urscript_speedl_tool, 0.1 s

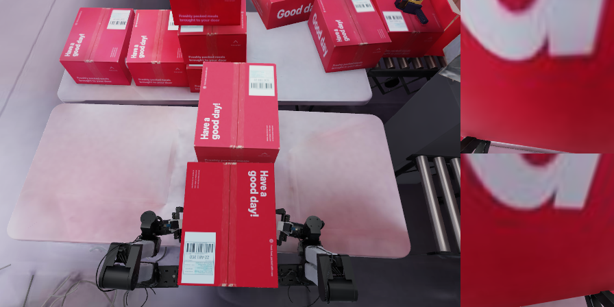R 146 1104 205, -98 4 22, 21 -16 97, 95. L -131 1113 210, 98 7 16, 15 17 -97, 95. Camera 1248, 1 91 42, 100 -1 0

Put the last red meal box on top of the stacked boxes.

speedl(in_tool([0.022, 0.012, 0.000, -0.01, 0.01, -0.02]), a=5) # right
rq_move(1) # right
speedl(in_tool([0.020, -0.007, -0.005, 0.03, 0.00, -0.01]), a=5) # left
rq_move(0) # left
